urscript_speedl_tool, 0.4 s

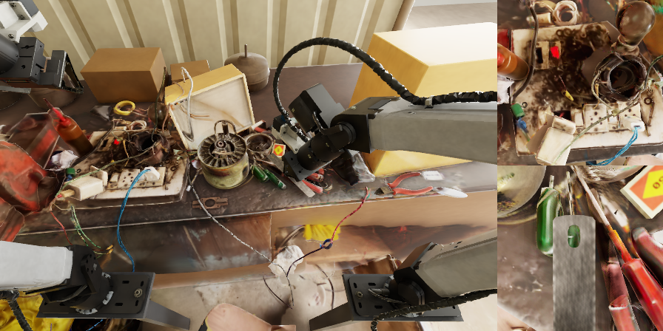R 99 458 343, -29 91 30, 81 6 58, 21. L -355 239 365, 0 88 47, 100 1 -1, 93. Camera 552, -1 79 62, 100 1 0

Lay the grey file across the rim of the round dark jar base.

speedl(in_tool([0.177, 0.022, 0.090, -0.44, 0.16, 1.10]), a=5) # right
rq_move(255) # right
speedl(in_tool([0.000, 0.000, 0.000, 0.00, 0.00, 0.00]), a=5) # left
rq_move(0) # left
